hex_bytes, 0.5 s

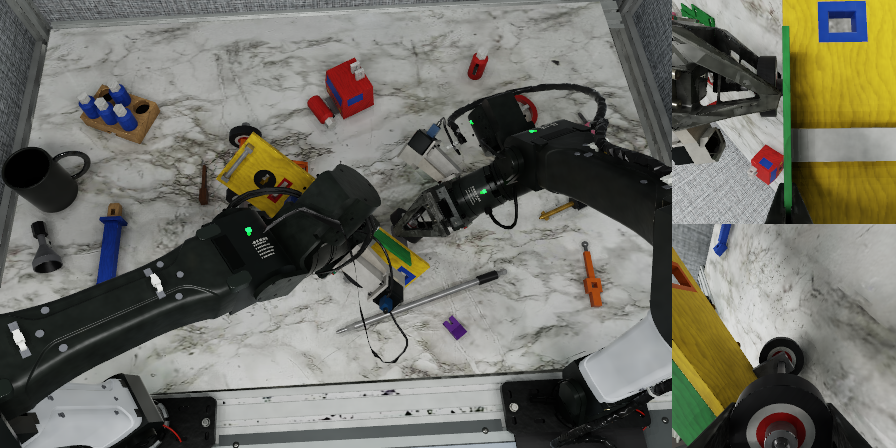R 98 694 281, -79 58 -20, 43 76 49, 55. L 23 631 263, 40 76 51, -65 63 -43, 4. Camera 790, -1 93 38, 100 1 0

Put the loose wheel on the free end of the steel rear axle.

7FF7F77FF80E80080537D7F38017F88008047FDFFF
